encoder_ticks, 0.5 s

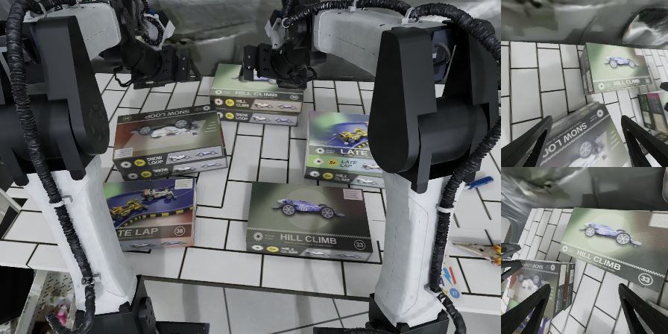R joints 16 117 100 -35 -17 12, 500 7 154, 49 45 -75, 27 -89 -36, 94. L joints 10 114 97 -41 28 8, 503 195 151, 54 -39 -75, -22 -92 32, 94. Camera -90 7 558, 64 3 -77, 4 -100 -1
2236,3374,3188,1649,1852,2188,94,2159,3345,3147,1587,2368,2144,94

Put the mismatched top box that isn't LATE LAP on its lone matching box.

2157,3462,3287,1620,1853,2160,94,2083,3492,3345,1531,2350,2097,94
